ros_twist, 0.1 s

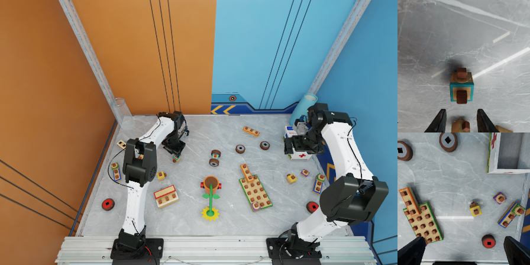R 321 -355 207, 19 0 -98, 1 -100 0, 94. L 410 185 63, -4 1 -100, -55 -84 1, 37. Camera -135 58 871, 65 1 -76, 0 -100 -1

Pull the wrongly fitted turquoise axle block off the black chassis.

right_twist: {linear: {x: 0.000, y: 0.000, z: 0.000}, angular: {x: 0.00, y: 0.00, z: 0.00}}
right_gripper: {position: 0.094}
left_twist: {linear: {x: -0.001, y: 0.002, z: -0.021}, angular: {x: 0.00, y: 0.00, z: 0.00}}
left_gripper: {position: 0.037}
